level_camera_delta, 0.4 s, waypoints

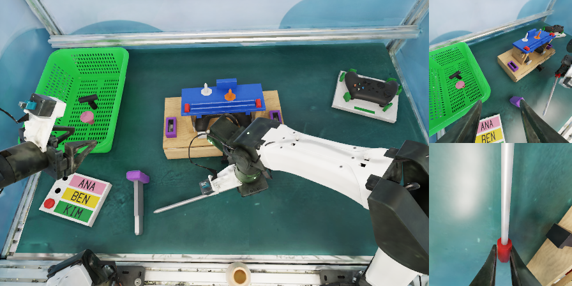R 46 661 231, -3 100 3, -32 -4 95, 19. L -302 471 269, 43 57 70, 85 0 -53, 59. Camera 708, -4 88 47, 100 5 0

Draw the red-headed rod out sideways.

R507525488496499496486 L500500500500500500501
